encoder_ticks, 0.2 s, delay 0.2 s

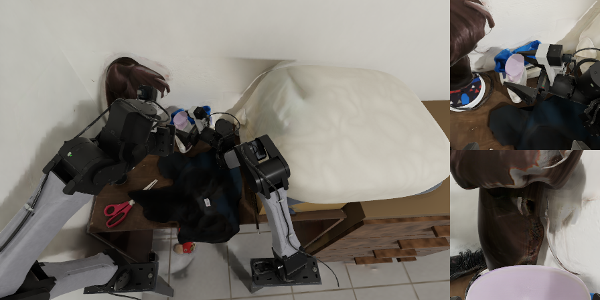R joints 25 132 71 68 -36 3, 483 81 166, 50 86 11, 87 -50 0, 87. L joints -40 69 89 -58 -22 -18, 289 94 368, 80 -16 -58, -20 -98 0, 65. Camera -95 -48 849, 55 -3 -83, -4 -100 1
2328,3546,2857,2823,1640,2088,87,1591,2839,3063,1388,1795,1846,65

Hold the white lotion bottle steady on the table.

2328,3544,2854,2823,1639,2084,86,1591,2839,3063,1388,1795,1846,65
